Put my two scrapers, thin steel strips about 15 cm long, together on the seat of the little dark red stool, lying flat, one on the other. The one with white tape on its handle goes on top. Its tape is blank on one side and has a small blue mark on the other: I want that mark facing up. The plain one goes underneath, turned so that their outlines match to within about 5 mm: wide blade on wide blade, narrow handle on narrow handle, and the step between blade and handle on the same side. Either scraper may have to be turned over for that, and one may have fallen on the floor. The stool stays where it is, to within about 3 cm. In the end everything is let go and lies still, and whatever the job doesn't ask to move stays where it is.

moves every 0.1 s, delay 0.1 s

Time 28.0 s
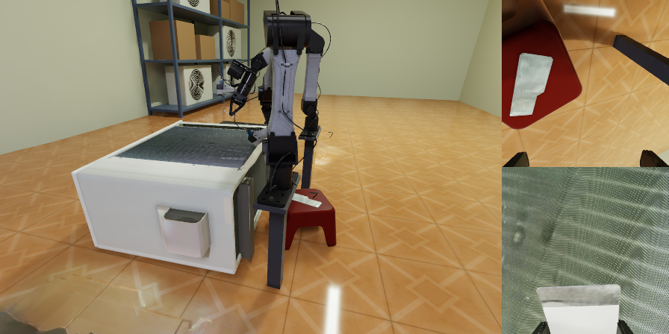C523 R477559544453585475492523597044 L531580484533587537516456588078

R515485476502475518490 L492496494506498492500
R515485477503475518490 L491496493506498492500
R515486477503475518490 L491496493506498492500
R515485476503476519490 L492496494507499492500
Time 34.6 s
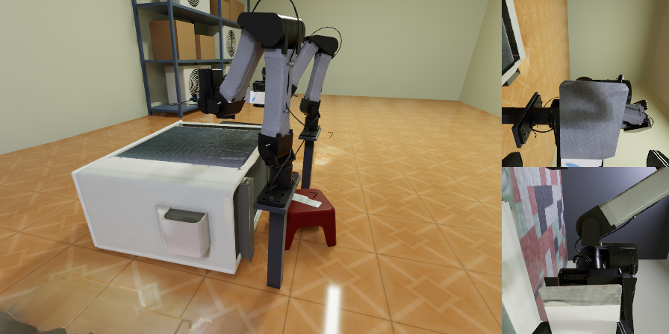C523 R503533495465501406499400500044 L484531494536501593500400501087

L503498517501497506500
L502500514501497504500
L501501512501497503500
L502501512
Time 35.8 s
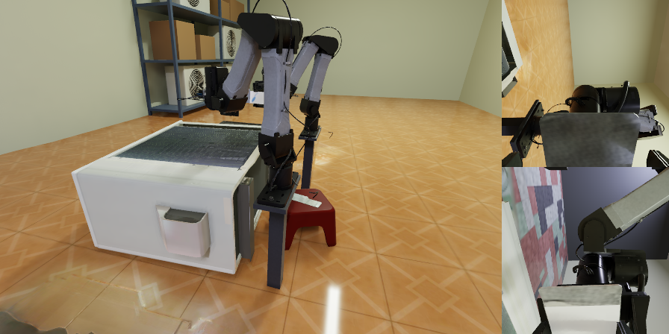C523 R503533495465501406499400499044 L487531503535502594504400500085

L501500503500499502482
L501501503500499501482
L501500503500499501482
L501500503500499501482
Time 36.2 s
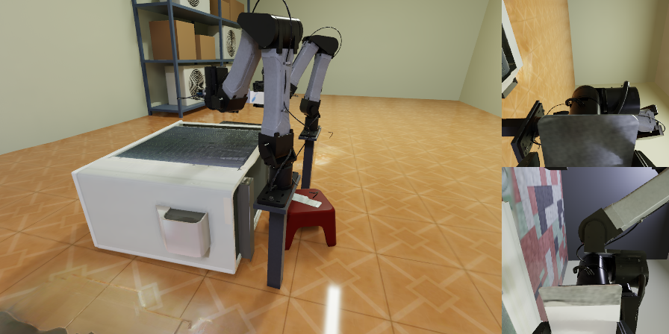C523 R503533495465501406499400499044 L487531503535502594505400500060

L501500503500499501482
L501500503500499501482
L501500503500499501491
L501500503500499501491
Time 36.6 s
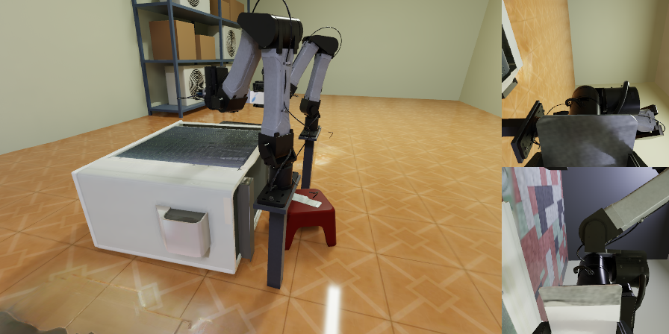C523 R503533495465501406499400499044 L487531503535502594505400500055

L501500503500499501491
L501500502
L501500502
L500501502
L500501502
L500501502
L500500502
L501500502
L500500502
L500500502
L500501502
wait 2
R499500500500500500529
R499500500500500500529
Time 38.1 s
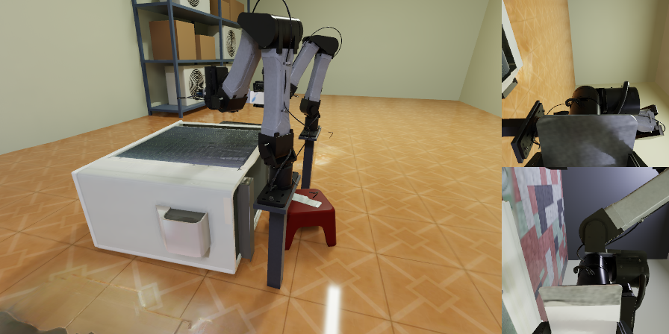C523 R503533495465501406499400499049 L487531503535502594506400500055

R499500500500500500517
L498500498
L499500497
L500499498
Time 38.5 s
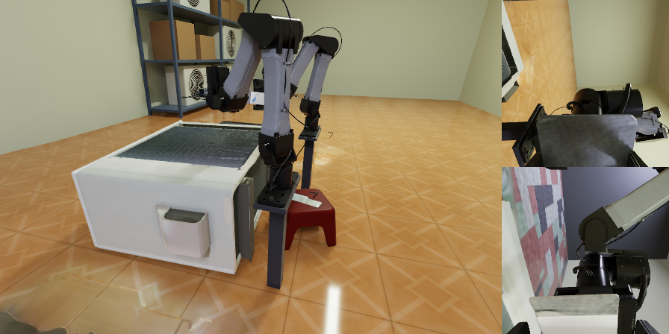C523 R503533495465501406499400499072 L487531504534502594507400500055

R504499514 L507509492495502501490
R509499528 L513518487490502503490
R515499539 L517517482490503508490
R516499528 L514506485497503511490
R515504512500496499500 L518511487496503512490
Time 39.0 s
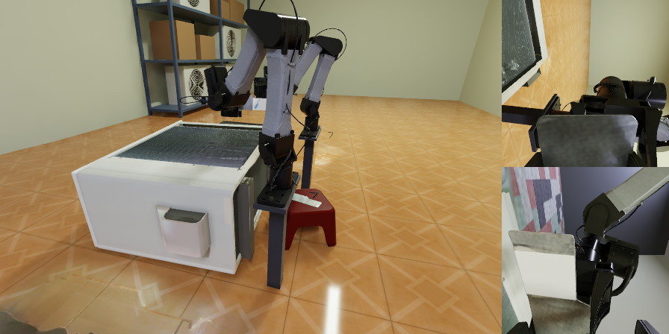C523 R504531503462500407501400500072 L489538501534516593505401515055

R511507503500496498500 L525523487490503511490
R507507503 L524522488491503510490
R505506503 L523523488492503512490
R503507504 L524528487488503512490
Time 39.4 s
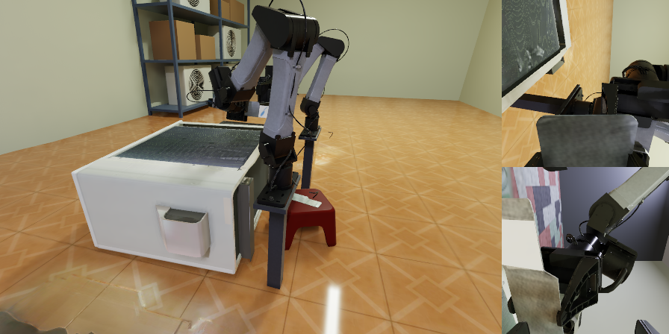C523 R507531504466500406501400500072 L496544499535530589514405526055

R503507504 L522526488489502509490
R503507504 L521525489490502511490
R502507504 L523529488487501510490
R502507504 L521527488488501508490
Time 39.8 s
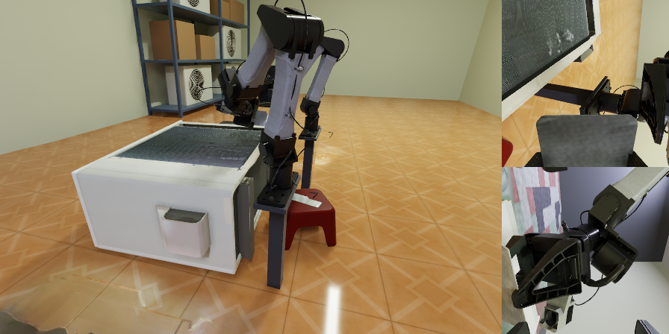C523 R507531504467499406501400500072 L503552496535546582524411540055

R502507504 L519529487487501508490
R502507503500501497500 L520532486485500509490
R502507504500501497500 L519527487488500507490
R502505503 L518529487487500508490
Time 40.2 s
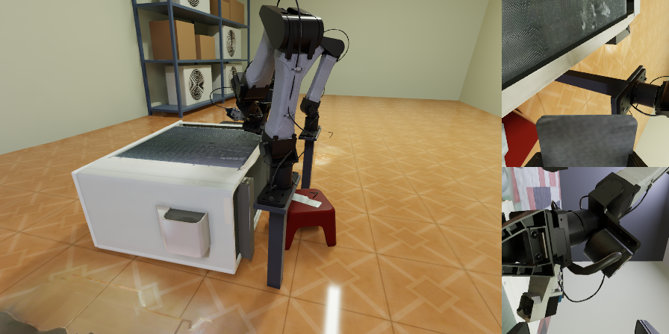C523 R507532504466500406501400500072 L511561494533561572533421552055

R502505502 L520534485484499508490
R502505502 L518532486485499506490
R502504502 L516535486483498506490
R502504502 L518538485481497506490
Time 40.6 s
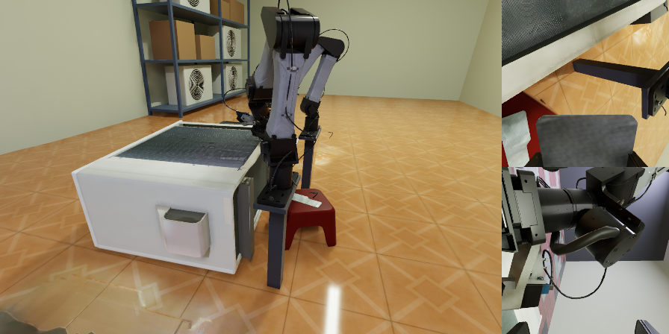C523 R507532504466500406500400500072 L518569491528573562543433560055

R502504502 L516531488485497505490
R502504502 L515527492486496506490
R502504502 L516527492485496507490
R502504502 L514523494487496506490
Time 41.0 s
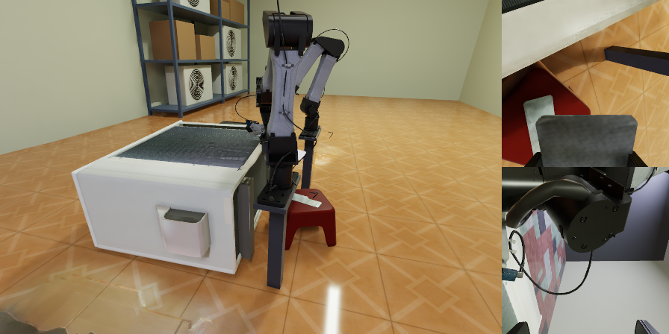C523 R507532504466500406500400500072 L526580486523586546549449570055

R501503502 L514524494486496506490
L516526495485496507490
L515523495487496506490
L516525493487495506490
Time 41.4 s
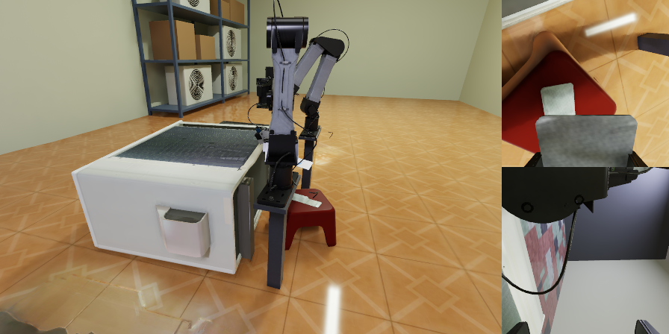C523 R507533505466500406499400500072 L532589484516594530555466577055

L517527493486495507490
L516524494488496506490
L515527493488496506490
L514529494488495506490
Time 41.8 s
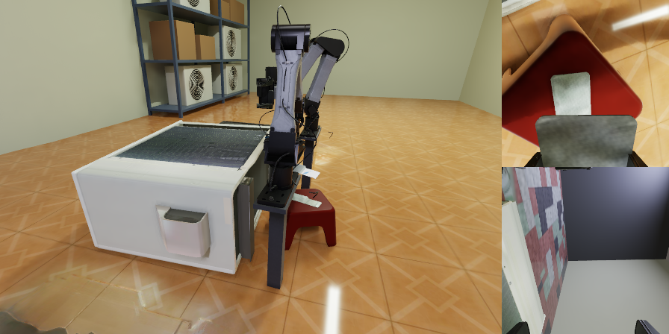C523 R507533505466500406499400500072 L538597482510598517558481579055

L516532492487496506490
L509521493491495504490
L504519495495495503490
L501518497497495502490
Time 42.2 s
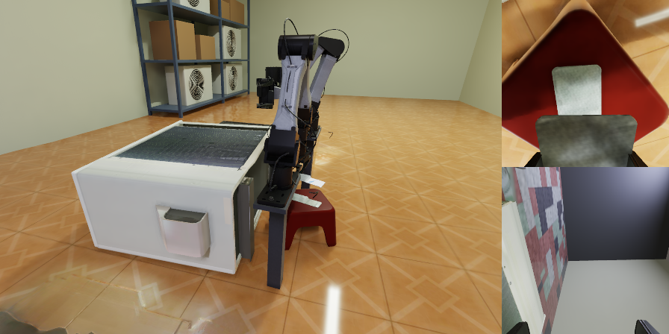C523 R507533505466500406498400500072 L544606480503600504559495581055

L501522494496496502490
L502519495496497501490
L502515497497497501490
L502512498498497500490
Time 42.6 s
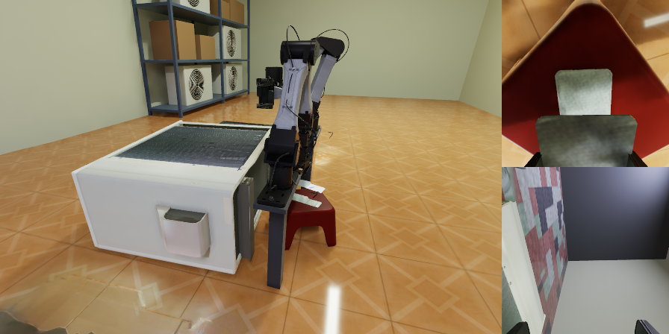C523 R507533505466500406499400500072 L544612479500600500558500581055

L502511498499497500490
L502511497499497500490
L502511496498497500490
L501511496498497501490
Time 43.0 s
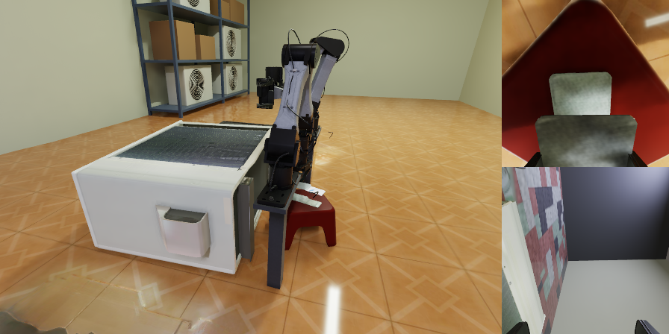C523 R507533505466500406499400500072 L545615479500600500558500581055

L501509496498497500490
L500506497499497500490
L500503497499497500490
L500503497499497500490
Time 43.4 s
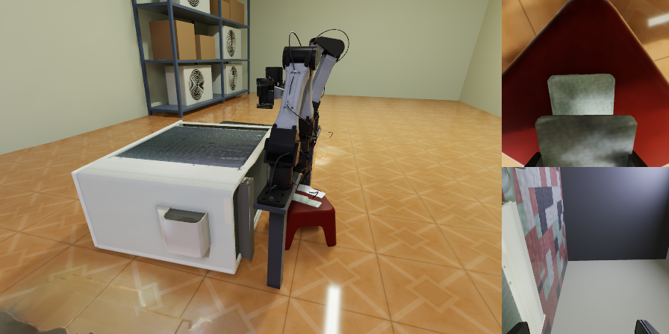C523 R507533505466500406499400500072 L545617479499600499558501581055

L500503497499497500490
L499503496499497500490
L499503496499497500490
L499503496499497500490
L499503496499497500490
L499503496499497500490
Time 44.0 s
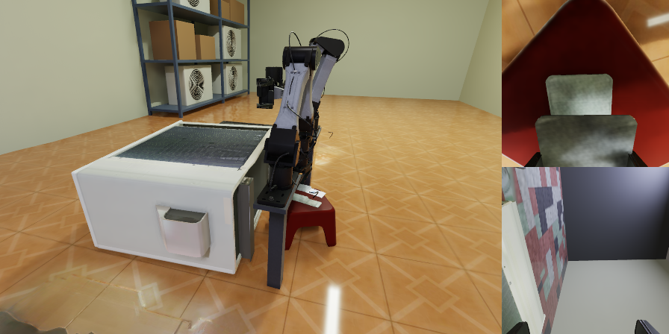C523 R507533505466500406499400500072 L545617479500600499558501581055

L499503495499497500490
L499503495
L499502495
L499502494
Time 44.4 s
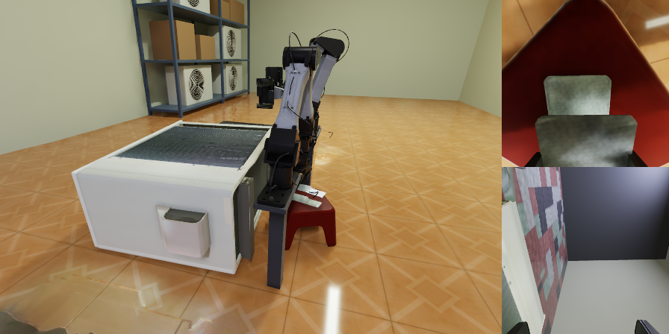C523 R507533505466500406499400500072 L545617480500600500556500583055

L499502494
L497508498
L495513502500499500490
L494514505
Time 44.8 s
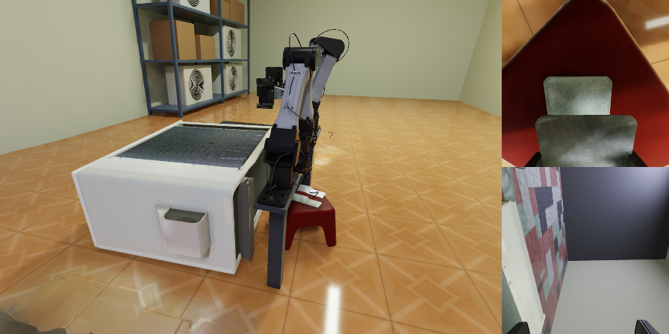C523 R507533505466500406499400500072 L545618480500600499556501583055

L495511507501499499490
L495506508
L496504506
L496505503500500500490
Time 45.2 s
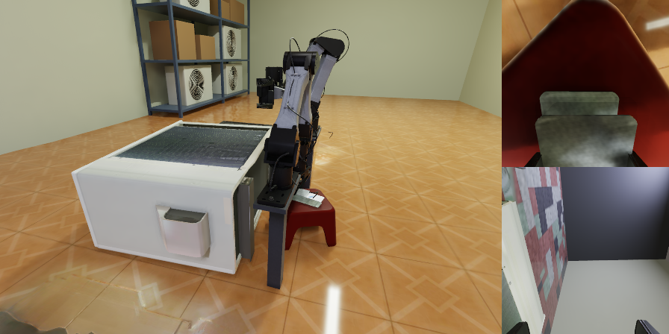C523 R507533505466500406499400500072 L544622480500600500555500584055

L496506500
L495507498498500500490
L495506499
L496504500
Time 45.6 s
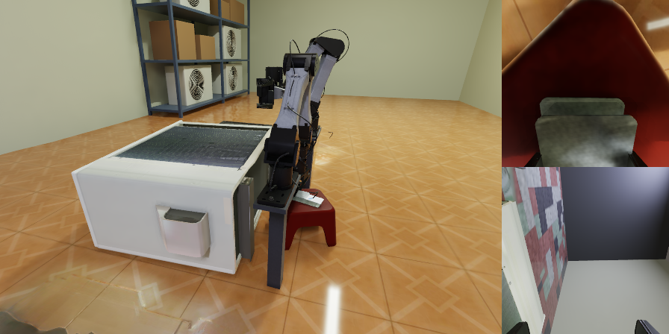C523 R507533505466500406499400500072 L544624479500600499555501584055

L497501502
L498500503
L498500503
L498500503
L498500503
L498500503
L498500503
L498500503
L498500503
L499499503
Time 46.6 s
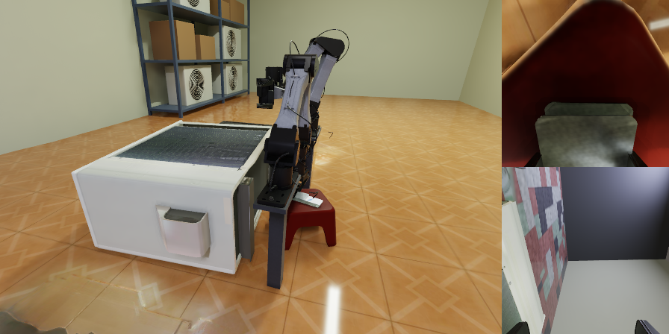C523 R507533505466500406499400500072 L543625479499600498554502584055

hold
hold
hold
hold
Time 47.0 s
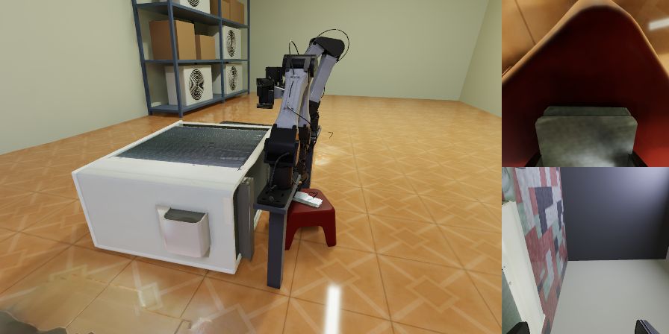C523 R507533505466500406499400500072 L543625479499600498555502584055

L501500500500500500520
L501500500500500500520
L501500499500500500513
hold
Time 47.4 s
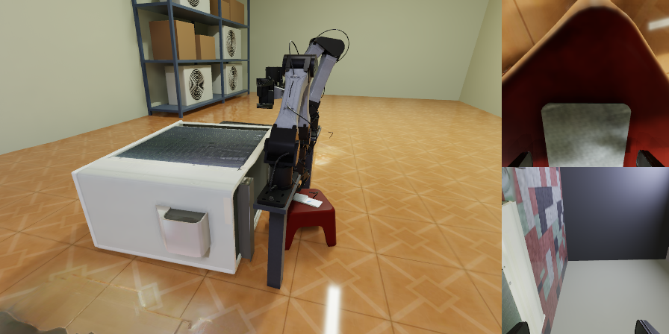C523 R507533505466500406499400500072 L543625480499600498555502584073

hold
hold
L502482503501500499500
L503464507503500499500
L504446509504500498500
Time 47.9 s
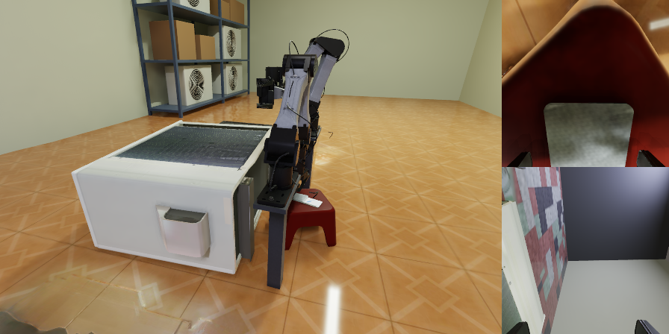C523 R507533505466500406499400500072 L542624479499600497555503584073

L504436512505500498500
L502437505503500499500
L501439502502500499500
L502458505503500499500
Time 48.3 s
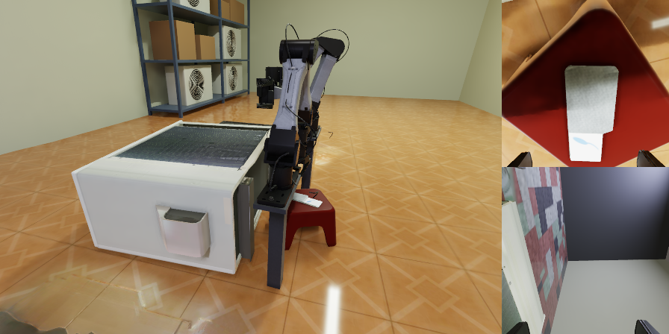C523 R507533505466500406499400500072 L542606478498600495555505583073

L504475509505500498500
L503489506503500499500
L501491503
L501492503
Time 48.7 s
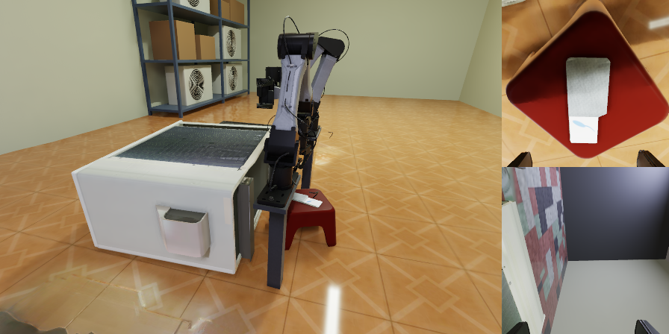C523 R507533505466500406499400500072 L543600480499600497555503584073

L502491504
L502492504
L502492504
L502492504
L502492504
L502492504
L502492504
L502493504
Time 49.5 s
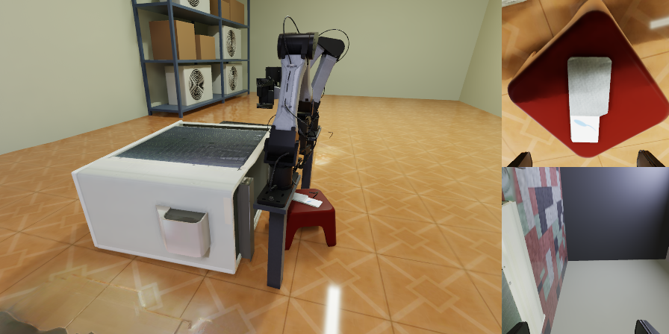C523 R507533505466500406499400500072 L543599479499600497555503584073

L501495503
L500498500
hold
hold
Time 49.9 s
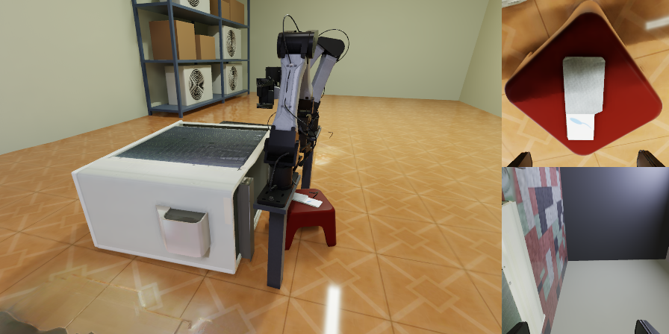C523 R507533505466500406499400500072 L543598481500600498555502584073

hold
hold
hold
hold
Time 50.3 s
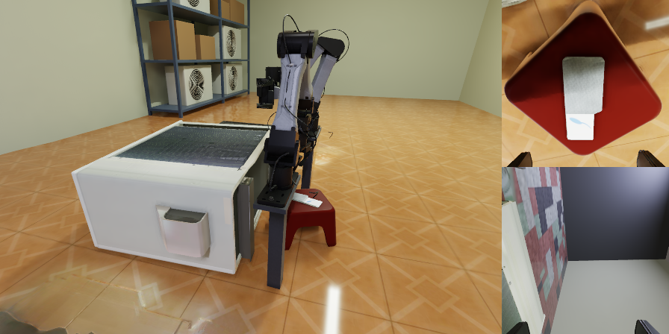C523 R507533505466500406499400500072 L543598481500600499555501584073

hold
hold
hold
hold
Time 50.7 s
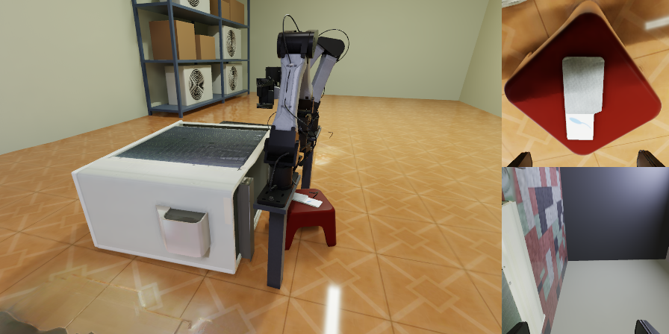C523 R507533505466500406499400500072 L543598481500600499555501584073

hold
hold
hold
hold
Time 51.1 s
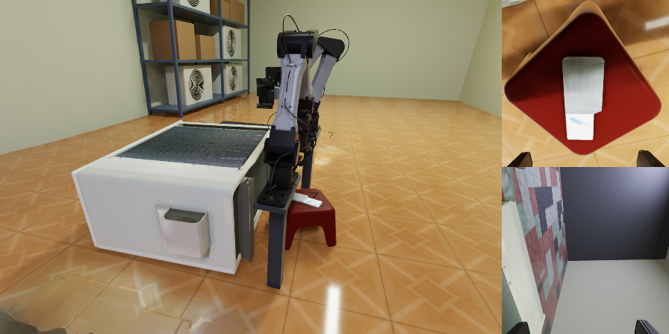C523 R507533505466500406499400500072 L543598481500600499555501584073

done
